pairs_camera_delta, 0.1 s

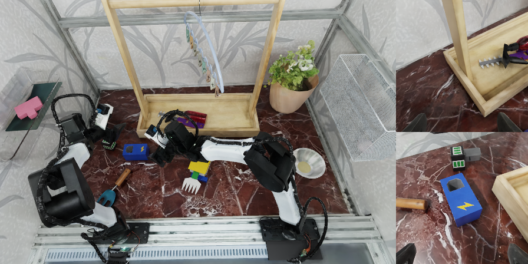R -167 67 871, -76 10 64, 37 -75 55, 92. L -336 -44 891, 42 -47 78, 86 48 -17, 70. Camera 867, -3 -56 -83

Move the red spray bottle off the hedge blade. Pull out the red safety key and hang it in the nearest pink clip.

R: position x=+16 y=-11 z=-34 rotation rx=-1.3 ry=+5.4 rz=+8.6 grip=-1 | L: position x=+30 y=-12 z=-3 rotation rx=-0.9 ry=-3.0 rz=+9.1 grip=+1
